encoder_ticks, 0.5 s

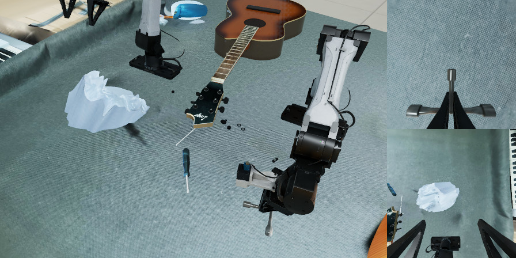R joints -12 77 97 -84 -6 -11, 273 -351 298, 44 1 -90, 0 -100 -1, 95. L joints 9 119 81 -50 23 82, 392 303 15, 10 -39 -92, -96 -27 1, 9. Camera 927 421 716, -65 -39 -66, -52 85 1
1909,2923,3154,1087,1983,1926,95,2148,3402,2967,1484,2315,2982,9

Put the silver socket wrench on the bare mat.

1909,2923,3154,1087,1983,1926,95,1996,3349,3049,1504,2276,2689,0
